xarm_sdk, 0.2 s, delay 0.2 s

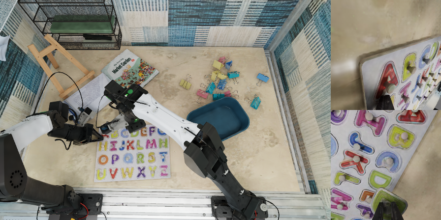R 288 105 77, -3 20 -98, 87 49 8, 8. L 248 243 18, 3 -65 -76, 6 -76 65, 0. Camera 47 -41 791, 40 2 -92, 2 -100 -1
right.set_servo_cartesian([287.6, 105.3, 76.9, 175.5, -10.6, 120.2])
right.set_gripper_position(74)
left.set_servo_cartesian([248.1, 243.2, 18.1, 139.6, 1.1, 3.8])
left.set_gripper_position(0)

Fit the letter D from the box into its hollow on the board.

right.set_servo_cartesian([278.3, 105.5, 38.1, 178.6, -10.3, 125.4])
right.set_gripper_position(0)
left.set_servo_cartesian([242.5, 251.5, 5.6, 143.7, 2.2, 3.9])
